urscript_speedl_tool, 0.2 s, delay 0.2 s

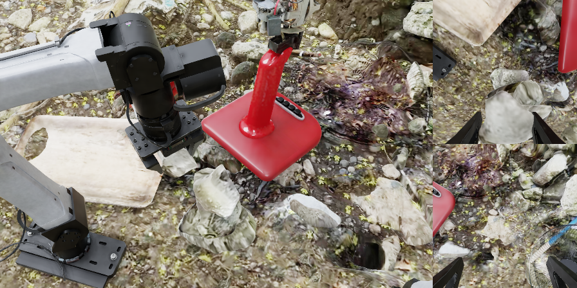R 419 486 440, 12 88 46, 96 1 -27, 95. L -71 580 422, 11 99 5, 85 -12 51, 56. Camera 779, 0 79 62, 100 0 0

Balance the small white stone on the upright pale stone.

speedl(in_tool([0.000, 0.000, 0.000, 0.00, 0.00, 0.00]), a=5) # right
rq_move(0) # right
speedl(in_tool([-0.069, 0.048, 0.000, 0.01, -0.02, 0.22]), a=5) # left
rq_move(117) # left
